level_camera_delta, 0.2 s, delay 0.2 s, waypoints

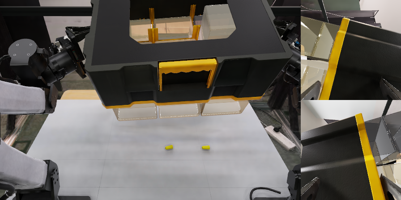R 268 217 558, -72 -30 63, -19 95 24, 92. L -136 242 561, 78 -23 58, -17 -97 -17, 92. Camera 553, 0 61 79, 100 0 0

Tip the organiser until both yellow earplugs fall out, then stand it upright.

R469546437476481490500 L522523438486521509500
